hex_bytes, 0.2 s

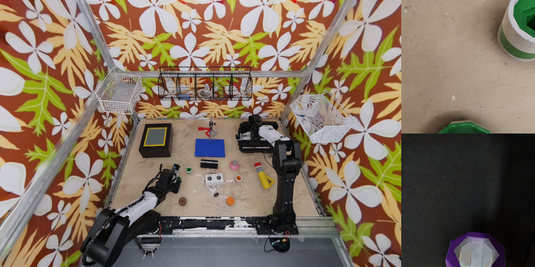R 351 857 640, 18 91 37, 1 -38 92, 18. L -148 882 358, 25 77 59, 92 0 -39, 43. Camera 896, -1 78 63, 100 1 0

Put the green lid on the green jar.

8077F680A800800800F16800800800800800800950
